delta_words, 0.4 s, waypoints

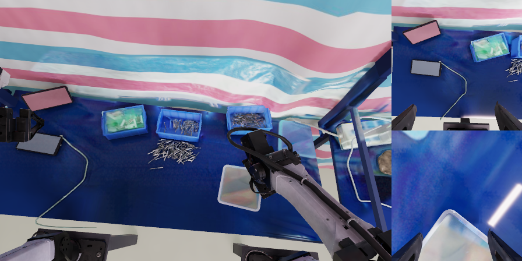R 205 728 158, 20 97 14, 45 4 -89, 78. L -395 459 221, 2 88 47, 100 2 -8, 92. Camera 763, 0 92 40, 100 0 0

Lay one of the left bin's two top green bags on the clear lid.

R left 10 up 67 away 42 tipaway 3 ccw 17 tipright 1 open 1 L right 39 down 55 away 31 tipnear 2 ccw 5 tipright 1 close 10
